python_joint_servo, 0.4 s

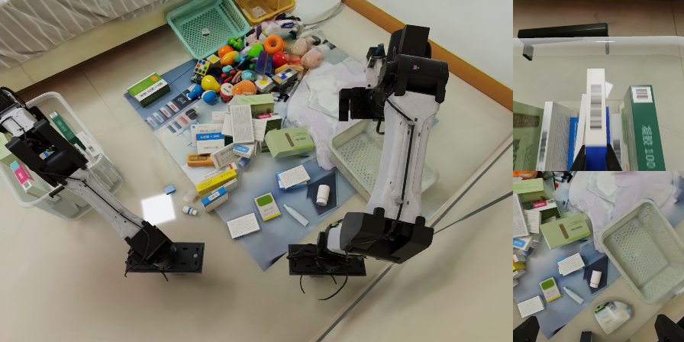R joints -13 77 98 -83 -5 -11, 277 -274 471, 48 -2 -88, -1 -100 2, 94. L joints 51 148 126 -27 5 6, 421 730 214, 49 47 -74, 69 -72 0, 14. Camera -165 -33 998, 47 1 -88, 2 -100 0
right.servo_j([-0.227, 1.339, 1.710, -1.452, -0.085, -0.198])
right.gripper.move(0.094)
left.servo_j([0.895, 2.576, 2.207, -0.463, 0.090, 0.097])
left.gripper.move(0.014)

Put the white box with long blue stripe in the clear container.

right.gripper.move(0.095)
left.servo_j([0.887, 2.639, 2.110, -0.325, 0.088, 0.094])
left.gripper.move(0.000)
